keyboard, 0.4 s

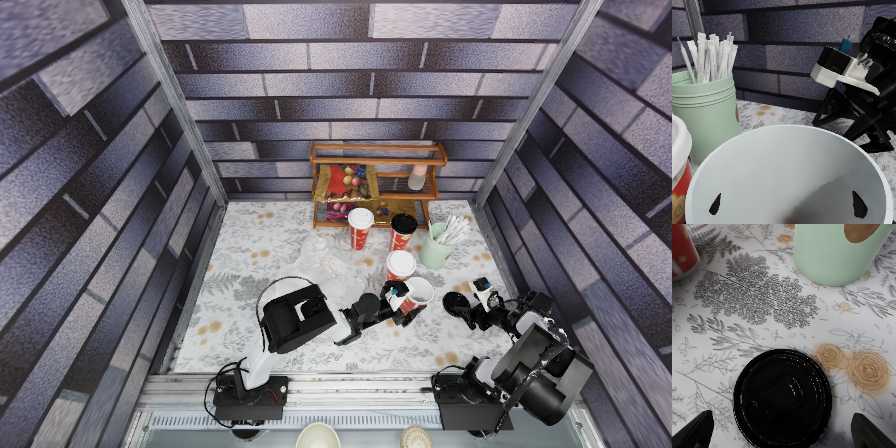R 427 835 356, -38 65 66, 86 -1 51, 86. L 236 766 351, 91 4 41, 41 0 -91, 79. Camera 899, 0 77 64, 100 0 0

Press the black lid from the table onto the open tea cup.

R> a11 f20 w14 L> x3
